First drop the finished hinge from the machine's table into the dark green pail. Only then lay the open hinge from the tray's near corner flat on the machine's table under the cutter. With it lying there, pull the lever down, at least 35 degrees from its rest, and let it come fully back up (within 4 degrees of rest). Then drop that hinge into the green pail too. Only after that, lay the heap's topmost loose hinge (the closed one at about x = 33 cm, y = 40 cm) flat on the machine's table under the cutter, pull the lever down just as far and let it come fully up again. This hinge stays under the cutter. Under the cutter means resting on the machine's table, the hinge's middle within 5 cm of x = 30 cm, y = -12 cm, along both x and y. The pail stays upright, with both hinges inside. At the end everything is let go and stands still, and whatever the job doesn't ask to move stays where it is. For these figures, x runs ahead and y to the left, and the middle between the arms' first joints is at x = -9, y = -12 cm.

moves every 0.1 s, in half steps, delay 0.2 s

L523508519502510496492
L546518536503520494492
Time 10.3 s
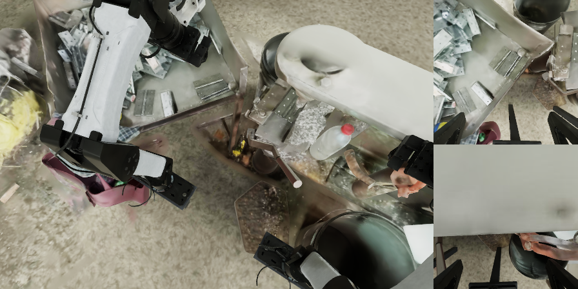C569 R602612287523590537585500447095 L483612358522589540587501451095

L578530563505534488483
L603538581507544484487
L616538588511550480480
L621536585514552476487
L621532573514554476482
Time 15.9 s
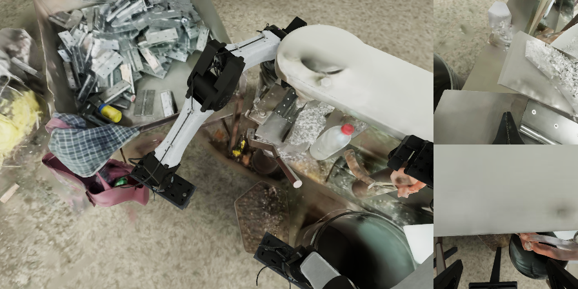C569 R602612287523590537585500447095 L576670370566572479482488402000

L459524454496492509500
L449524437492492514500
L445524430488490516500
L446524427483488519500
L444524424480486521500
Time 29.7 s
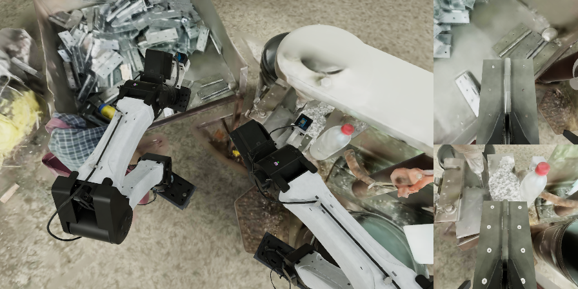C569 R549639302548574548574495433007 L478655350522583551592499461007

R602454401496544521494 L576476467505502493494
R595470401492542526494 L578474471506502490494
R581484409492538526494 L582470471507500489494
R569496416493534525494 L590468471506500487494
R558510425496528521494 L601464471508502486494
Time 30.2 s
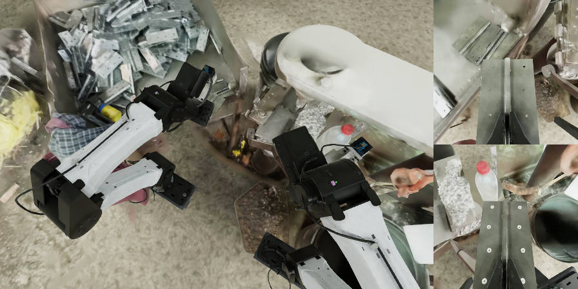C569 R569633284551582528551498414007 L494655339529585545587497450007

R554524429497524518494 L609458473510502481494
R548534435497522515494 L625460476513500479494
R546538443503522512494 L638464478515498475494
R542538457508520509494 L647476486519492473494
R543536466511518507494 L649484494520488470494
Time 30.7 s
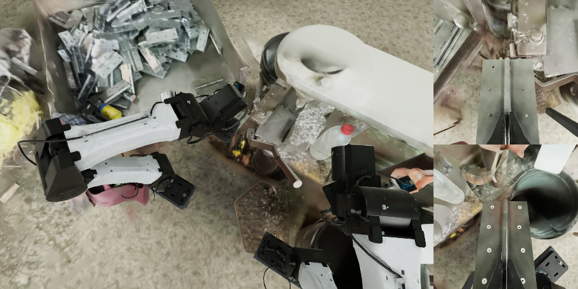C569 R582641267544589507527495404007 L514657327533586539580496440007

R543530475512516505494 L638492515521484469494
R543528479513514502494 L629496531522484466494
R547526482513512499494 L609494548522486466494
R550528482514510496494 L594492554520490467494
R557526483515510494494 L570482540514494473494
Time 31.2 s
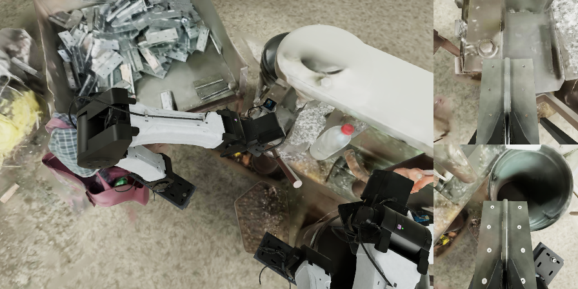C569 R589652256537593497508494400007 L534666326535581546582497442007

R563524484514508492494 L547476526510498481494
R572524484513506490494 L530474515506498487494
R580526483512504488494 L525474511506500487494
R592532479513504486494 L525474511506500490494
R603534475511504482494 L525474511506500490494
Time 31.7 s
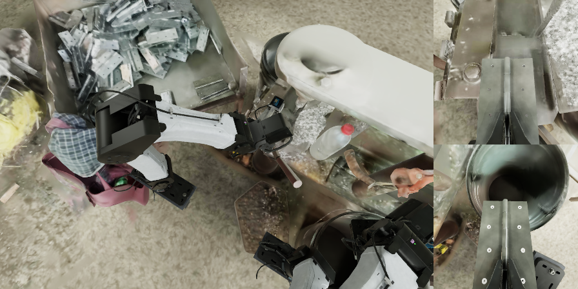C569 R598663246530595492492494400007 L540668329539577550582494444007

R607528477511504480494 L522474510506500490494
R607520482509502476494 L522472510506500490494
R590502496510498473530 L522472510506500490494
R573486506509494472530 L522472510506500490494
R554476513507492475522 L522472510506500490494
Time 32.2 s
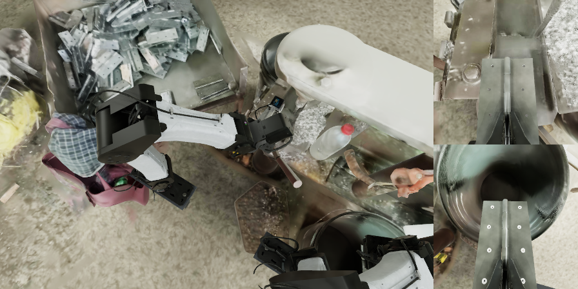C569 R609675238525597491483495402014 L540668329540577550582494444007

R537478511505494481500 L522472510506500490494
R527480510504496484500 L522474510506500490494
R524480509505498485500 L519476510506500490494
R523480508504498486500 L513484506503498494494
R523480508504498486500 L506490506
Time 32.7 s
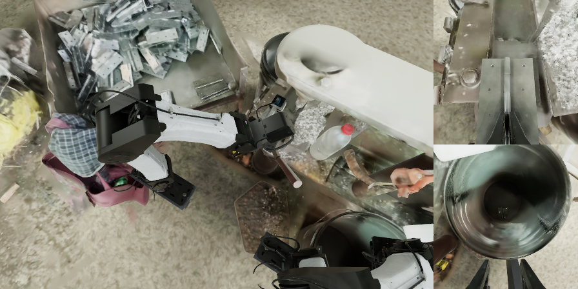C569 R613674238530595493485497401035 L543666330542575550582492443007

R523478508504498486500 L505492504
R523480508504498486500 L503492505
R523480508504498486500 L503494505
R523480508504498486500 L503494505
R521480509504498486500 L503494505
R520480507504498486500 L503494505
R518480508505498488500 L503494505
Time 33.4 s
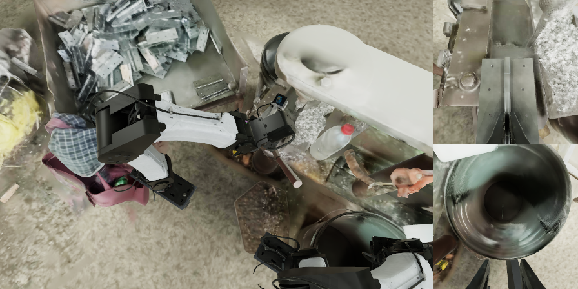C569 R613674238530595493485497401035 L543665330543575551582491443007

R517482506503498489500 L502494503
R516482507503500489500 L501496502
R516482504503500489500
R516482504503500489500
R515482505503500489500
R515482505503500489500
R516482504503500489500
R515482505503500489500
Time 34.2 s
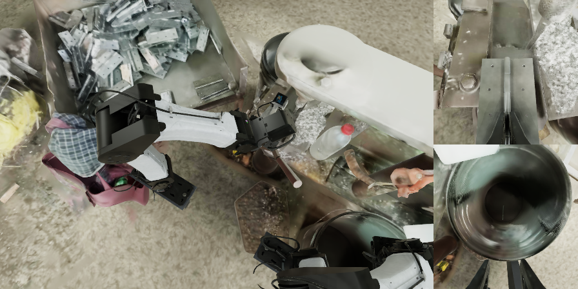C569 R614674239531595493486498401035 L543665331543575551582491444007

R515484505504500491500
R515484505504500491500
R515484505504500491500
R515484505503500489500
R516484504503500489500 L506508499502500499509
R515484505502500492500 L512514497
R512486505502500492500 L516522495503500498500
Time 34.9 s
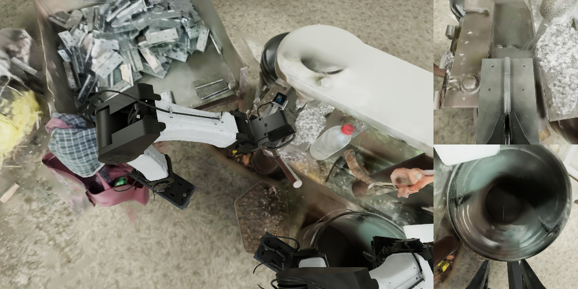C569 R614673239532594494486498401035 L543664331543574552583492444007

R511488503503500494500 L518526492
R511488503501500495500 L514526492
R511488503501500495500 L506528494
R511488503500500493500 L500528496
R511488503500500493500 L493532492
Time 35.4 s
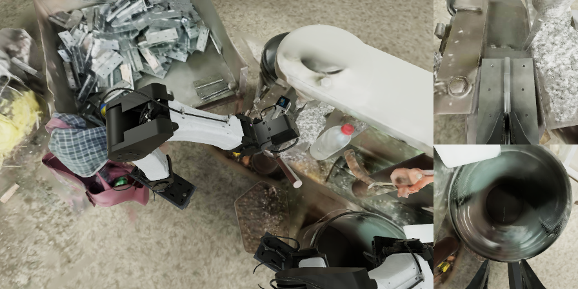C569 R614673239533594494486499401035 L547668331544573553583491444008

R511488503500500493500 L488540488
R511488503500500493500 L483544487
R511488503500500493500 L483546487
R511488503501500495500 L479554484497502506500
R510490501 L477552484494502510500
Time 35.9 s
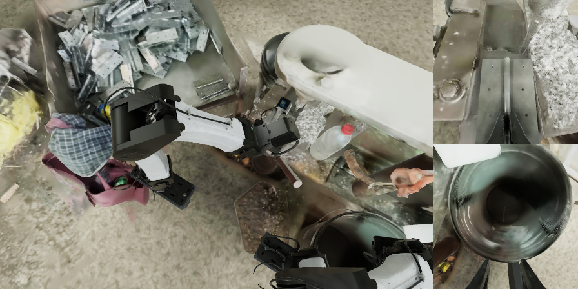C569 R615673239533594494486499401035 L548669331546570555583489445008

R507492500 L476552482493502511500
R508492502 L474550483492504514500
R508492502 L473550481492504514500
R508492502 L473548481492504514500
R506492503 L470550480491504517500
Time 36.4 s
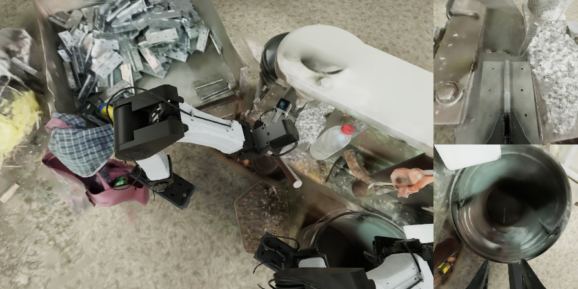C569 R615673239534594494486499401035 L549669331547567557583488445008

R506492503 L470550480491504517500
R508492502 L470550480491504517500
R508492502 L470550480491504517500
R508492502 L470550480491504517500
R506492503 L470550480491504517500
R508492502 L471548482491504517500
R508492502 L471546482491504517500
R508492502 L472546484489504518500
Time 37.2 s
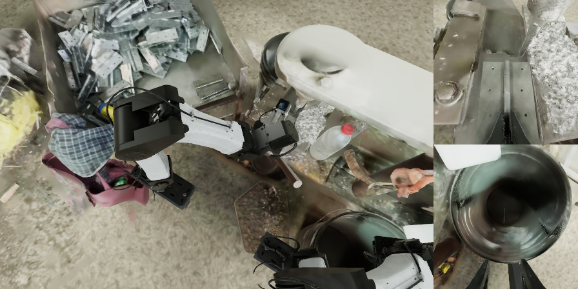C569 R615673239534594494486499401035 L549669331548566558583488445008

R506492503 L472546484489504518500
R508492502 L472544484489504518500
R507492500 L472544484489504518500
R505492501 L472544484490504519500
R506494503 L472544484489504518500
R505494501 L472544484489504518500
R505494501 L472544484489504518500
R505494501 L472544484489504518500
R505494501 L472544484489504518500
R505494501 L472544484489504518500
R505494501 L470544485490504519500
R487478514502488499500 L479538496491504517500
R469462527500476500500 L487532510493504516500
R444444542500464504500 L495526519496504514500
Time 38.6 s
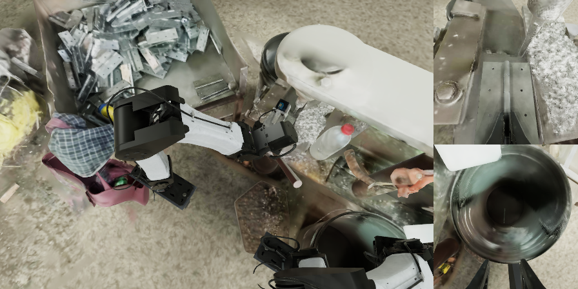C569 R615672239534594494486499401035 L549669331548566558583487445008

R424438551499454510500 L502520524500504512500
R409444551497450518500 L504512528501504509500
R402450546494450522500 L505508529505504509500
R403456540492450526500 L504504528505504504500
R406460536491450524500 L506500526504504502500
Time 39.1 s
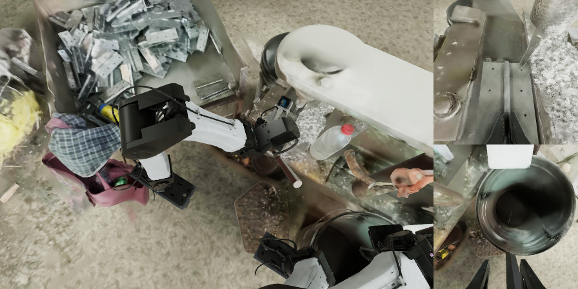C569 R606658250538592506514501401035 L551669335549565559583488445008

R414464531490450522506 L502498520
R419466528489450520506 L502496515504502502500
R425466525488452519506 L502492511504502502514
R429466525488450519500 L502490511504502502513
R432470523487450517506 L497480506504502502508
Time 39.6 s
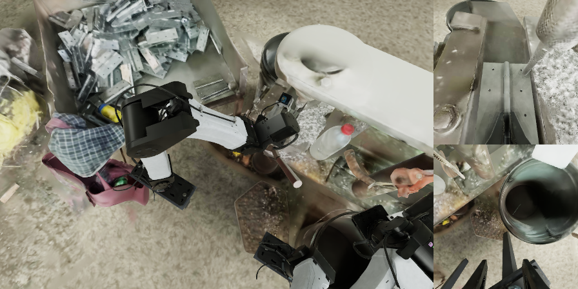C569 R592648260529595514547499412042 L552669338550564559582487445013

R435474524487450517500 L493472504505502501500
R435478524486450515505 L488462495505500501500
R436478526487450514500 L481450488
R438482525486450513505 L471446478504500507500
R441486525487450510500 L464442470500500512500
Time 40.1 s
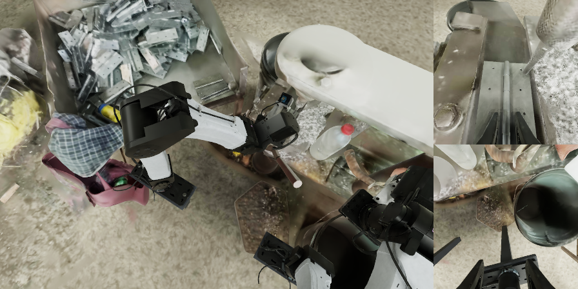C569 R582640268518597518574499433049 L551668337548565559582489444021

R442492524486450508500 L450446469497496515500
R443494526488450507500 L440444472497492518500
R445494525488452507500 L417438488498490517500
R448494526490450506500 L395432503499490514500
R448496526490450506506 L377430528502494511511
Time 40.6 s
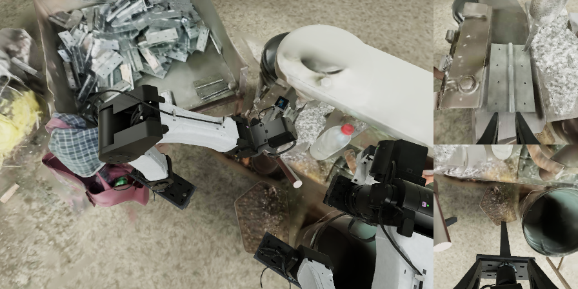C569 R571637276510598518592498461052 L542663329541572555583496444021

R448496526489448504506 L364436544501498509511
R444500528489448504506 L363454552500506512512
R444504530489448504500 L378462545498514513506
R439522538487448505500 L402468538499522514508
R435536547486450504500 L419470536499528514505
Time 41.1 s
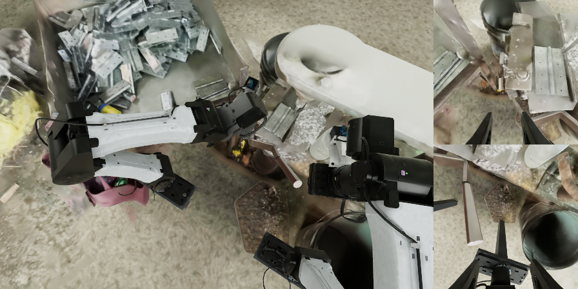C569 R561636283503599516600498494060 L517651338535574558587497450037

R440566549488460503490 L433472537501532513506
R448586546492472502490 L442466539504534511500
R468590525497484502482 L450456541508536509506
R483588510497492502487 L456442544512538505505
R491560505499496503464 L457436550514538504507
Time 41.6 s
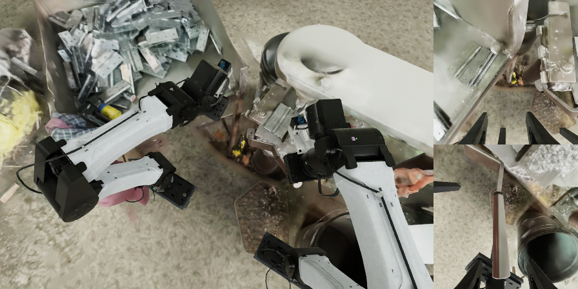C569 R551648291500600509598498518046 L498651348531580552584503445047

R493536504499498503470 L458440552515538505500
R493524495499498503484 L457446553515540505505
R494530490498500501488 L456448556515540505500
R492548475498500501488 L453448562516540504500
R491564464496502500488 L452450569519542505500
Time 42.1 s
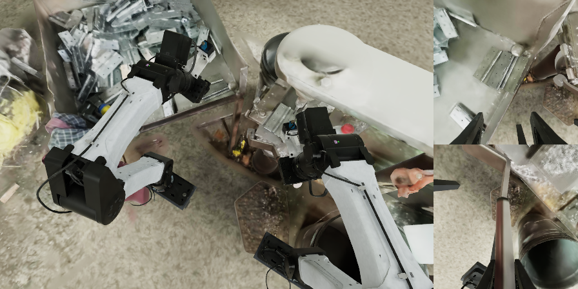C569 R551654291499600510598499519023 L485646360533581548577507436056

R489586449492504502490 L449454576523544503500
R489604442489506502490 L447456580523544503500
R487622438487508501490 L442456587525546504500
R487628443488508503490 L440454593525546504500
R489628453490510503490 L439454594525546504500
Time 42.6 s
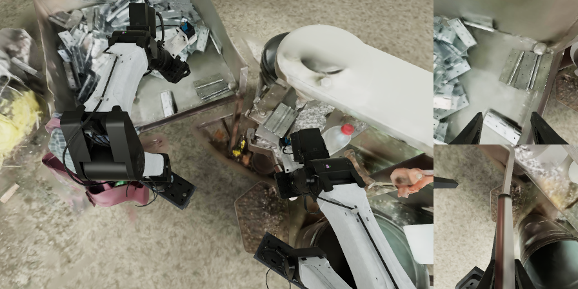C569 R549665283500599511598497520022 L471644376538581545566510425056

R488626463493510504490 L438456592525544504500
R490624476496512505490 L441456581525542504500
R493624483498510504490 L446458573523540503500
R492614493500510504490 L452460565520536502500
R494602501504508502490 L455462561517534502500
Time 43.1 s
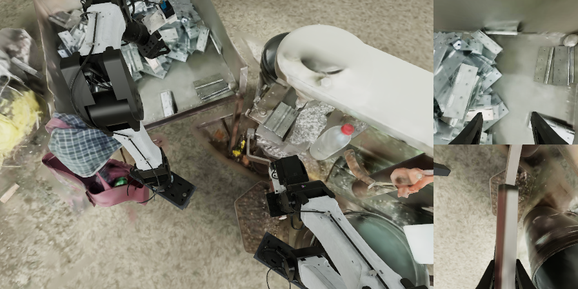C569 R548689274501600503599498517022 L455642396544579544550519416056

R494578506506508503490 L459472554514532501500
R496562509506506503490 L461480553513528499500
R496538509506506503490 L477508553511524498500
R496522509506504503490 L491530556510520497500
R495510507506504503490 L510546552510516497500
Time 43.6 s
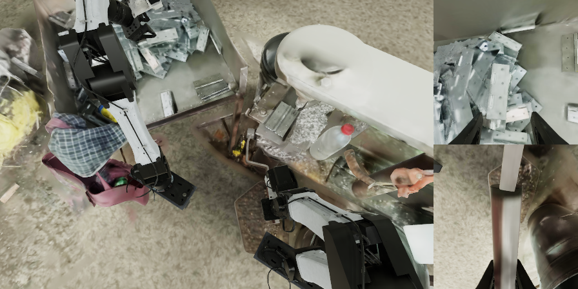C569 R548704272501600501599498514022 L445643411547578542537526411056

R495506507506504503490 L516548551510512497500
R495506507505504504490 L516518539512508497500
R495506507505504504490 L514492529515508498500
R495506507505504504490 L507476517514506496500
R495506507505504504490 L503474512512504497500
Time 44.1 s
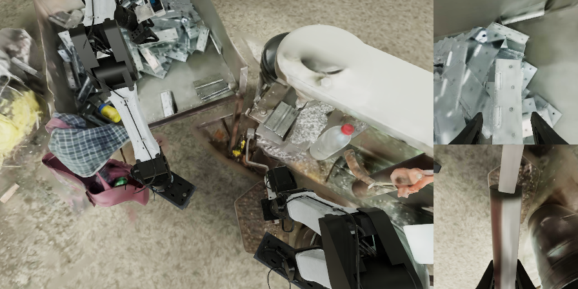C569 R548705272501600501599498514022 L446655418549578538532524408056

R495506507505504504490 L503474510511504496500
R495506507505504504490 L504474507510504497500
R495506507505504504490 L504476507510504497500
R495506507504504502490 L504476507510504497500
R495506507504504502490 L504476507510504497500
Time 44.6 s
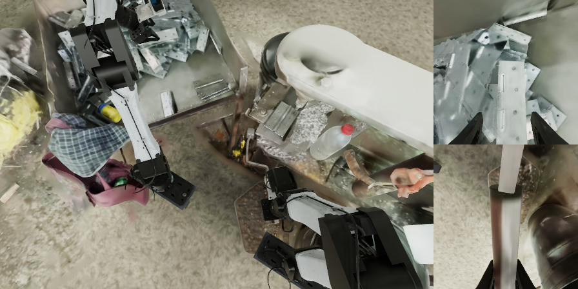C569 R548705272501600502599498514022 L446655418549578539532525409056

R495504507504504502490 L504476507510504497500
R495504507504504502490 L505476504509504495500
R495504507504504502490 L505476504509504495500
R495504507504504502490 L505476504509504495500
R495504507504504502490 L505476504509504495500
R495504507504504502490 L505476504509504495500
R495504507504504502490 L505478504508504498500
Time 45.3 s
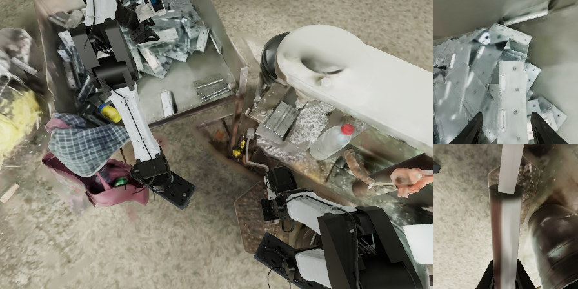C569 R548705272501600502599498514022 L446655419549578539532526409056

R497504506504504502490 L503480505508504498500
R497504506504504502490 L500482504507502500500
R495504507504504502490 L500482504505502501500
R495504507504504502490 L500482504
R495504507504504502490 L498484504
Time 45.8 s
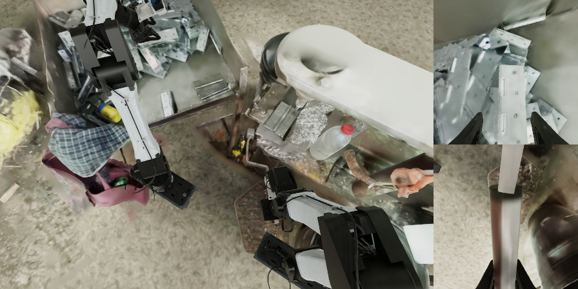C569 R548705272501600502599498514022 L447654419551576540532526409056

R495504507504504502490 L498484504
R495504507504504502490 L498482504
R495504507504504502490 L498484504
R498504508504504502490 L498484504
R497490506505502504490 L498484504
R495476507506502503490 L498484504
R495444507506500503490 L498484504
R496418509506500503490 L498484504
R497398515504498502490 L498484504
R498388520504496502490 L498484501
R499384531504494502490 L500490500
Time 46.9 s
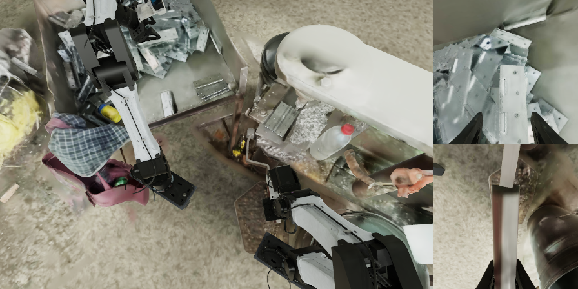C569 R548695273501600504599498514022 L447653419551576540531527409056

R500380539504494502490 L501494497
R501382550505492501490 L501494497
R501384557506490503490 L501494497
R502394563509490504514 L501494497
R503404565506490503505 L501494497
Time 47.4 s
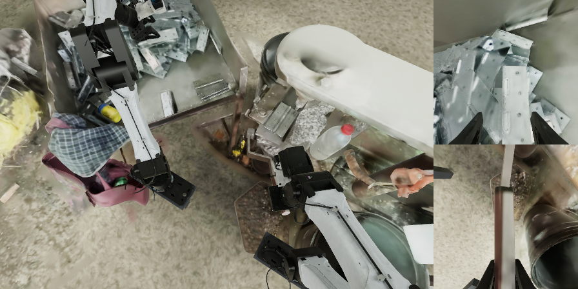C569 R549672280501600504599499515022 L447653420551576541531528409056

R503426556502490503522 L501494497
R498450520487492505515 L500494500
R493458492490498506513 L500494500
R494446485499506505500 L500494500
R490448490512518505500
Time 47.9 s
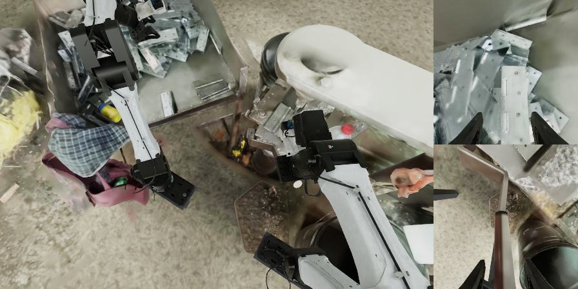C569 R550655296499599516598498518046 L447652419551576541531528409056

R485456497518528503500
R480476505522536501496 L499518494501502495500
R478490518525540499500 L498538489503502489500
R482502524527546498493 L500544488503502489500
R486510527529550497495 L496536493503500494500
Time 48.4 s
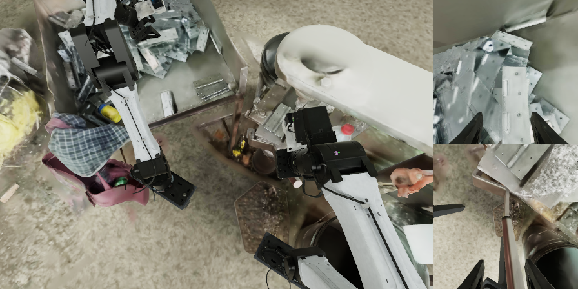C569 R546647299499595530600499505045 L447654419553575540530527409056

R491512536532552495493 L494518506508500498500
R495510542534552494495 L497514506509500499500
R501512553536552491493 L498520504
R506516561535552489500 L497524499
R511524570536552486493 L496524500
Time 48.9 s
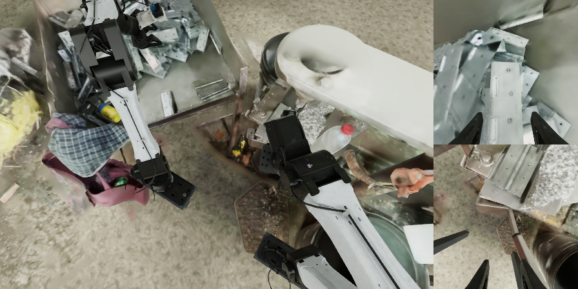C569 R541649305509589545598499483036 L447660418556573540531526409056

R516526576537550483495 L495530499
R524530588538548482493 L494530497499498503486
R529534594540548481495 L493532495496498505486
R541538590534538483500 L492532491493498504474
R548540583529530486500 L493534488490496503481
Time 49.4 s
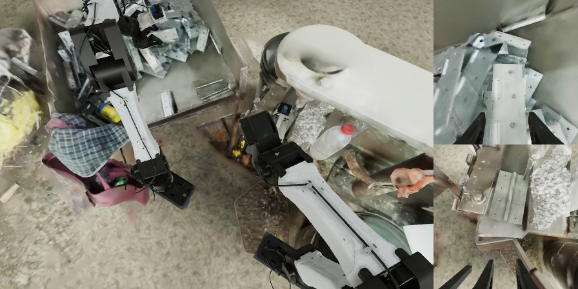C569 R540656322530577557589498455024 L448660420557570543530531410043

R552534569522520490500 L492534493493496504487
R555536558516514491500 L492534493493496504487
R538524533508506491500 L492532493493496504487
R523514516504502491500 L492534493493496504490
R513506502501500490500 L492534493493496504490
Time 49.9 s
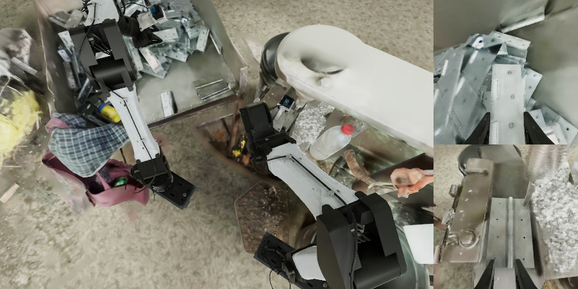C569 R546663335539569561583502444024 L448660419557570542530530409038

R513508495498502489500 L492534493493496504490
R516510491497502490500 L492534493493496504490
R516514488494502490500 L492534493493496504490
R515514486494502490500 L492532493491496505490
R515514486494502490500 L492532493491496505490
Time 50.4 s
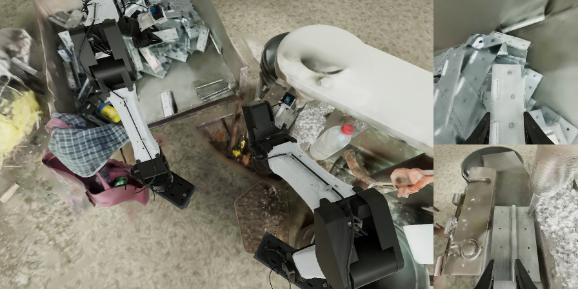C569 R547663337539566564583504445024 L448660419558570543530531410038

R515514486492502491500 L493532492491496505490
R517514485492502491500 L492532493491496505490
R515514486492502491500 L492532493491496505490
R515514486492504491500 L492532493491496505490
R515514486492504491500 L492532493491496505490
R515514486492504491500 L493532492491496505490
R515514486492504491500 L492532493491496505490
R515514486492504491500 L492532493491496505490
R515512486493502492500 L493532492491496505490
R512510488494502494500 L492532493491496505490
R508506491 L492532493491496505490
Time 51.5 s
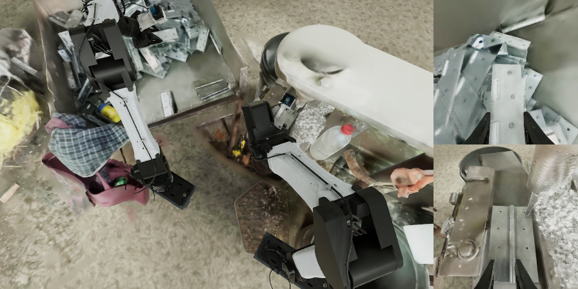C569 R548663337541566563583502444024 L448660419557570543530531410038

R508506493 L492532493490496503490
R506506494 L492532493490496503490
R506506494 L493532492490496503490
R506506494 L492532493490496503490
R506506494 L493532492491496505490
R506506494 L492532493491496505490
R506506494 L497516495491500501490
R506506494 L501500495490506499490
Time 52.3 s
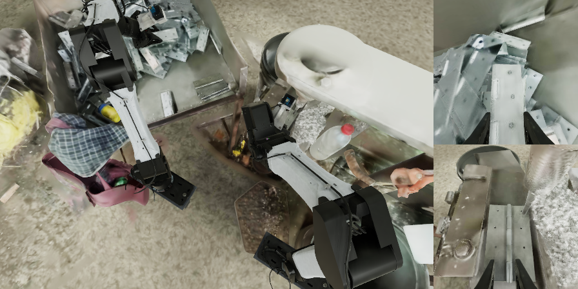C569 R548664336542566562583501444024 L448660419557570543530531410038

R504504495 L504498491487514501490
R503502498 L505498488483522503490
R507506505 L509500483482528506490
R513512514500502500500 L510502481485534511490
R513518514 L519502482491532512490
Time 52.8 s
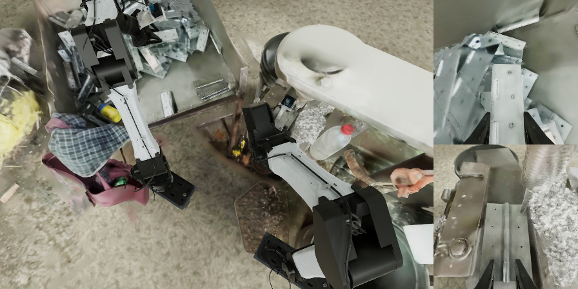C569 R549664336542567561583499444024 L448660418560572535527523407038

R504520514 L528504484495530512490
R495516512506500503500 L539500487495520507490
R491516512506498503500 L550498490493514504490
R493516508506498503500 L558480476492506498490
R493520504505498504500 L554464462493500495490
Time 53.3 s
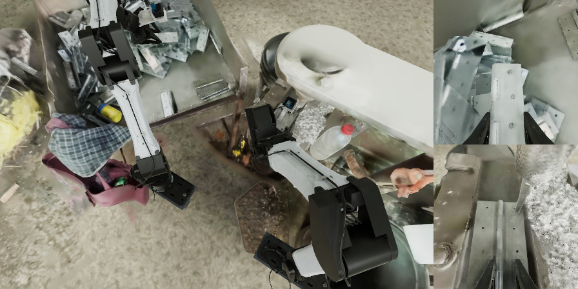C569 R552669336545567559582497442024 L450660417559577523512520403038

R495528496 L537434456491484492490
R495534491 L526402469494472490490
R495534491 L515408489502476492490
R494534490492496502500 L511432498502484492490
R493534488489496502500 L507464500502492492490
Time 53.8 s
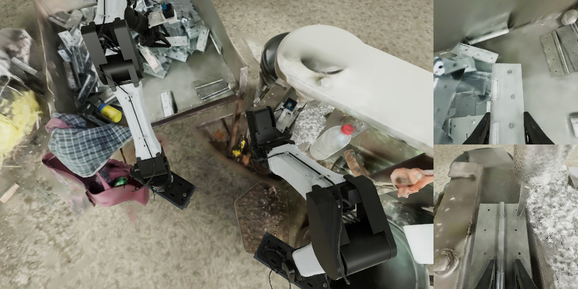C569 R552669338545563563581501441024 L458654410560577521518512402038

R494534485488496503500 L509480499500494493490
R494534485488494503500 L509480499500496493490
R493534483488494503500 L511480498500498493490
R491534484488494503500 L509478499503498494490
R493534483488494503500 L510476501503500494490
